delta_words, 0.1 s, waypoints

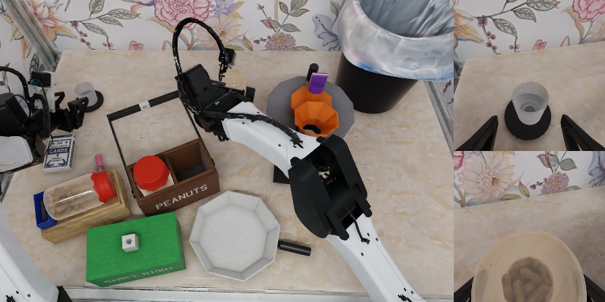R -4 620 549, 25 49 83, 96 -1 -29, 94. L -420 647 544, 28 31 91, 96 0 -29, 70. Camera 710, -2 86 51, 100 2 0

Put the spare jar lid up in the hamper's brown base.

R left 1 down 3 away 3 tipnear 1 ccw 1 tipleft 1 open 1 L right 0 tipaway 0 close 1
